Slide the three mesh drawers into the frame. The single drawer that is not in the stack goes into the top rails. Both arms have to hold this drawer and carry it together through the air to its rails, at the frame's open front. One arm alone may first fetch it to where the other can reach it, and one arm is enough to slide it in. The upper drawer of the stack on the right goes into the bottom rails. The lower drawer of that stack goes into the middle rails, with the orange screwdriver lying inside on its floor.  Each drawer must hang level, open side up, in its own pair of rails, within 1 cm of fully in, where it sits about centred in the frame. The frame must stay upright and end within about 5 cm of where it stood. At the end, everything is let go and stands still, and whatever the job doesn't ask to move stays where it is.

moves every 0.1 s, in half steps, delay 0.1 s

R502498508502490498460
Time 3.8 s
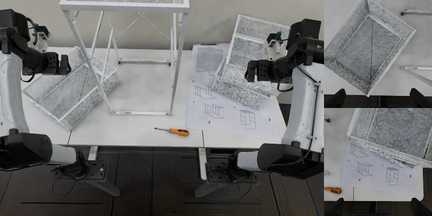C560 R591628362499589546600502499095 L412629366500589546600499502095

R503498514502480496460
R504496528507462490475
R504490540511448489495
R501486546515436487500
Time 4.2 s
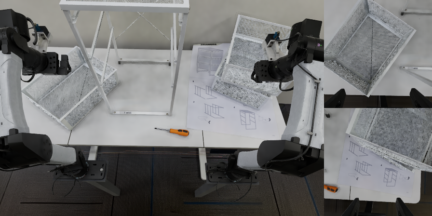C560 R592629364497589545600500508052 L412629366500589546600499502095

R499484548519430485500
R497488546519426485500
R495490546521426485500
R496494544521424485500
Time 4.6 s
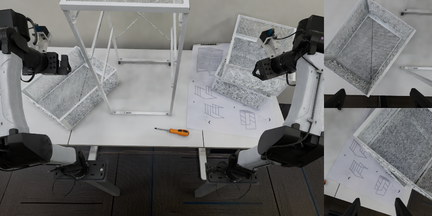C560 R594629370489588547593492537051 L412629366500589546600499502095

R494500542521424485500
R496506540519424487500
R498512538519424489500
R504522532512424493500
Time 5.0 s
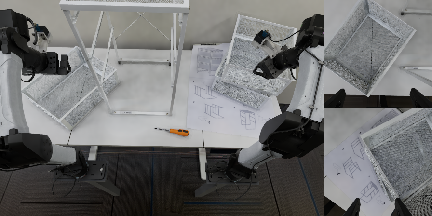C560 R595631376480586547577484562051 L412629366500589546600499502095

R507532526506422496500
R503530514502434500500
R498528504498446504500
R486512491498464506500
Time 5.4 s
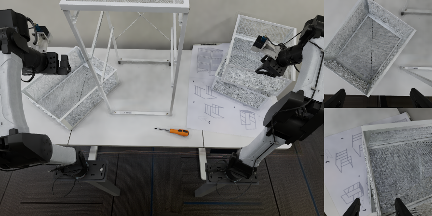C560 R600638383469586540549479584051 L412629366500589546600499502095

R483498487500478508500
R481492485500488508500
R483492487497492510500
R485492489497496510500
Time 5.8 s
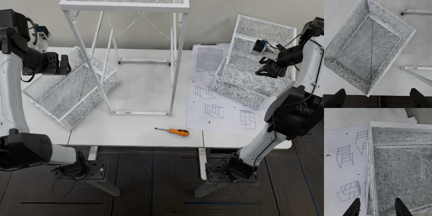C560 R600640383466587536539478589051 L412629366500589546600499502095

R484492491497498510500
R488494493498498508500
R492498496498500506500
R496498498
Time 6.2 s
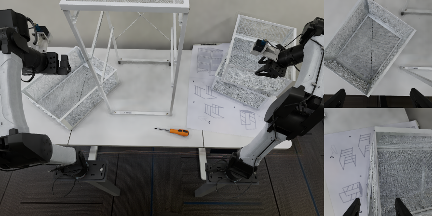C560 R598638382463586536538479590051 L412629366500589546600499502095

hold
hold
hold
hold
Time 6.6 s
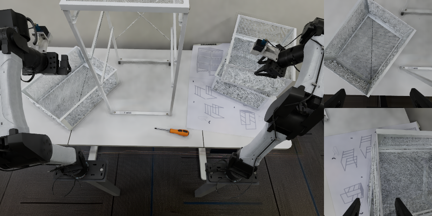C560 R598638381461585535539480590051 L412629366500589546600499502095

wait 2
R502514504496498502500
R500528508492496504500
R497546510486494505500
R494550508484492505500
R490548503484492505500
R488542499486492503500
